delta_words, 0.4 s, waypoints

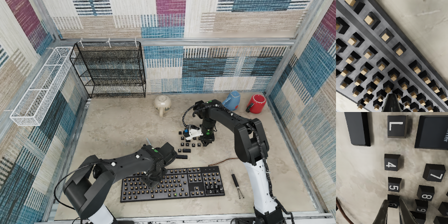R 176 881 500, 0 98 -17, 4 17 98, 15. L -71 870 297, -1 100 -3, 66 3 75, 0. Camera 899, -1 78 63, 100 2 0

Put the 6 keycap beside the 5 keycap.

R right 0 tipaway 0 open 15 L right 4 down 14 away 4 tipaway 1 tipright 1
